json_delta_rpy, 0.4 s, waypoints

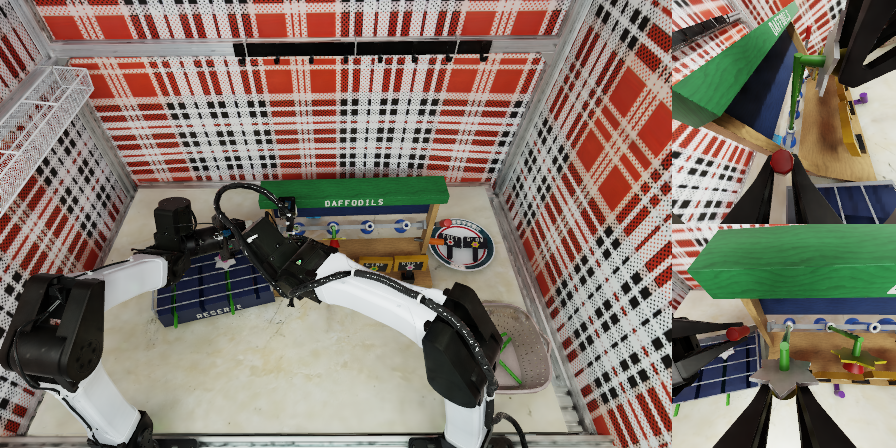R 354 28 220, 78 8 -63, 7 -100 -5, 24. L 425 109 192, 46 -85 -26, -77 -23 -60, 19. Camera -130 -72 877, 64 1 -77, 0 -100 -1

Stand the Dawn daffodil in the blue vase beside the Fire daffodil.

{"right": {"position": {"x": 7.9, "y": -1.5, "z": -13.7}, "rotation": {"roll": 0.6, "pitch": -0.6, "yaw": 0.6}, "grip": 0.00}, "left": {"position": {"x": 0.1, "y": 0.0, "z": 0.1}, "rotation": {"roll": -0.1, "pitch": 0.0, "yaw": 0.0}, "grip": 0.00}}
